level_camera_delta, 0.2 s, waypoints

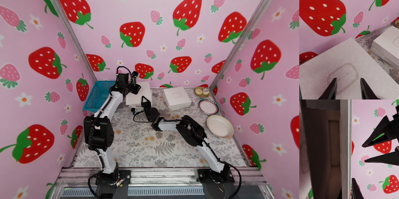R -51 621 529, -34 -18 92, -3 -98 -20, 8. L -93 560 590, 41 55 73, 87 0 -49, 39. Camera 798, 0 77 64, 100 0 0

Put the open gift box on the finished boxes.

R500499500500500500494 L500500499500501500499
